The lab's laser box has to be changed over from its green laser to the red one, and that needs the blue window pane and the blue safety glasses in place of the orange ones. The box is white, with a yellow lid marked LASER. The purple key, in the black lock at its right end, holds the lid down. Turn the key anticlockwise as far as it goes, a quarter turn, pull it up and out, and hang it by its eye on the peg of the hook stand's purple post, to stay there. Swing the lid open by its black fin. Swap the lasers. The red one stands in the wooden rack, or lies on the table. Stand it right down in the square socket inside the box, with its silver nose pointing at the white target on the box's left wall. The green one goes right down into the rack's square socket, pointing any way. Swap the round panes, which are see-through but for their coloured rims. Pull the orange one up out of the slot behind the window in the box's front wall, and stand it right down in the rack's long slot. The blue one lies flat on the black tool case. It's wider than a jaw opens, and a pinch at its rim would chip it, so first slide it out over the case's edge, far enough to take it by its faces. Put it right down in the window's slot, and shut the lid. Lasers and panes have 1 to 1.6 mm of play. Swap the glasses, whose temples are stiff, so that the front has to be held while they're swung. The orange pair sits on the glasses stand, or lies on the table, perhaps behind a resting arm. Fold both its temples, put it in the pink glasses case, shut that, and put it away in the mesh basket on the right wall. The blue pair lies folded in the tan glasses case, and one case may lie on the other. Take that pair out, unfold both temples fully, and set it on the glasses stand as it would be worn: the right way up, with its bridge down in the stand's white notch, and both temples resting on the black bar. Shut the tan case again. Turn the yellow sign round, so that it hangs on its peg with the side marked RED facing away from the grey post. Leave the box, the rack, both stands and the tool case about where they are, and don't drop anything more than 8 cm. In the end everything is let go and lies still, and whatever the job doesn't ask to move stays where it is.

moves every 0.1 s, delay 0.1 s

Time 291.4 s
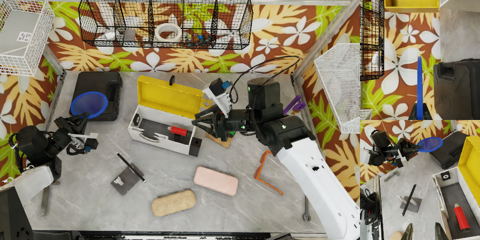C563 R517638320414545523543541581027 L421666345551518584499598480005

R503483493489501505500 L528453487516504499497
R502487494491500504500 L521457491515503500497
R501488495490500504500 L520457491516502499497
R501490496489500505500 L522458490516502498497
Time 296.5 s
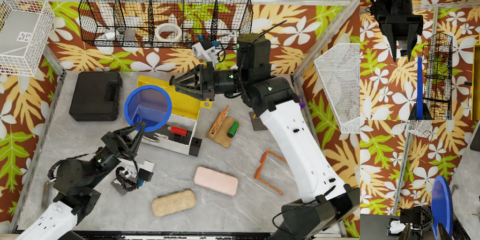C563 R501615327403524502524595520030 L479624315572479566513598516005

L497478497508499496497
L497479497508499496497
L497479497508499496497
L497478497508499496497
R500498499 L497479497508499496497
R500498499 L497479497508499496497
R500498499 L497479497507499496497
R500498499 L497479497507499496497
R500498499 L497479497507499496497
R500498499 L497479497507499496497
R500498499 L497479497507499496497
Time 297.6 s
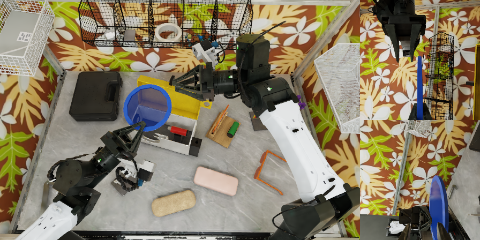C563 R501616327403524502524595520030 L479623315572478566514597517005

R500498499 L497481497507500497497
R500498499 L498485497506500497497
R501498499 L499492498503500499497
R501498499 L499497500
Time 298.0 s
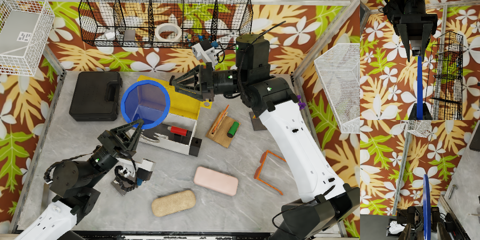C563 R501616327403524502524595520030 L478618314571472565517596523005

R501498499
R501498499
R501498499
R501498500
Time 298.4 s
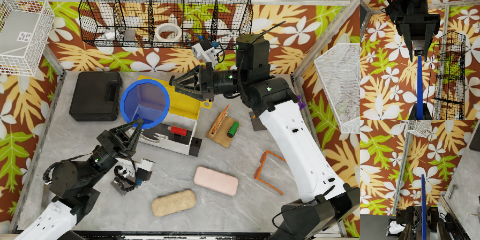C563 R501616327403524502524595520030 L478617314570472565517596523005

R501498499
R501498499
R501498499 L501502500
R501498500 L501502500
R501498500 L501502500
R494500500 L501502500
R486501500 L501502500
R481503500 L501502500
R481505501500499501500 L500502500
R485507505 L500502500
R491509507 L500502500
